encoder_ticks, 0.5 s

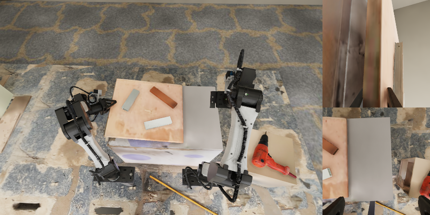R joints -14 77 98 -83 -5 -11, 280 -281 298, 48 -2 -88, -3 -100 1, 94. L joints 31 117 63 -22 68 -2, 395 286 52, 56 -75 -36, 2 -42 91, 26. Camera -116 -33 943, 48 3 -88, 4 -100 -1
1893,2928,3169,1106,1986,1924,94,2402,3376,2768,1797,2824,2022,26

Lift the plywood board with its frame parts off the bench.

1893,2928,3169,1106,1986,1924,94,2288,3196,2680,1887,2695,1879,0
